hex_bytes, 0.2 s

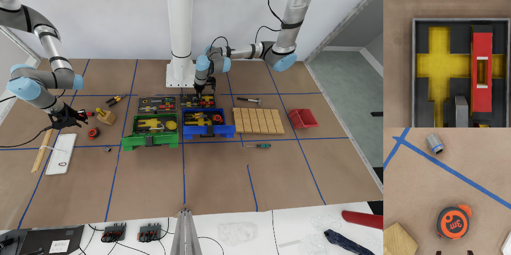R -601 700 331, 0 100 0, -83 0 -56, 34. L 86 765 599, 1 100 0, 6 0 -100, 31. Camera 807, 5 91 42, 100 -5 0

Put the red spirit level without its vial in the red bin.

8008008008008008009D67FF7FE8008008008009C4
